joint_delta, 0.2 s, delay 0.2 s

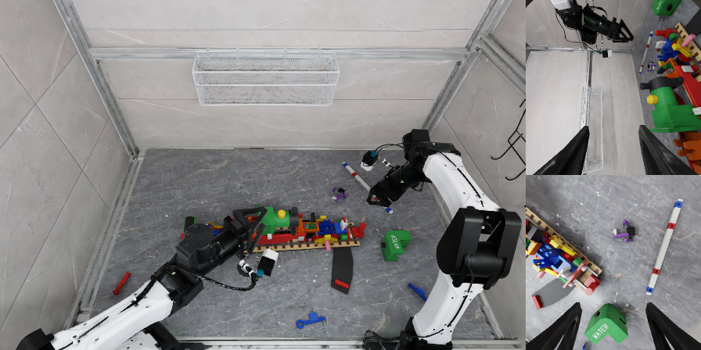R joints -5 109 96 -64 -17 -48, 412 -292 161, 23 28 -93, 70 -71 -4, 78. L joints -39 55 25 23 8 90, 258 63 262, 67 -74 -10, -9 6 -99, 61. Camera -120 65 888, 64 -1 -77, 0 -100 1

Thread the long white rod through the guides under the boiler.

R444555477569545521501 L500500500500500500501
